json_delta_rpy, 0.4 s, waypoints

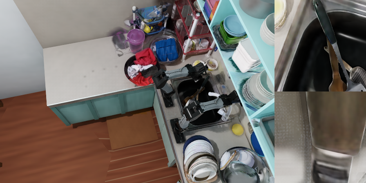R 512 -114 456, 96 -2 -27, -2 -100 1, 48. L 263 205 295, 49 15 -86, 29 -96 -1, 39. Camera -430 -580 1964, 10 42 -90, 97 -23 0

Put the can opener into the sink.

{"right": {"position": {"x": 12.1, "y": -3.2, "z": 17.4}, "rotation": {"roll": 0.1, "pitch": -2.0, "yaw": 0.7}, "grip": 0.51}, "left": {"position": {"x": 0.0, "y": -0.1, "z": 0.0}}}
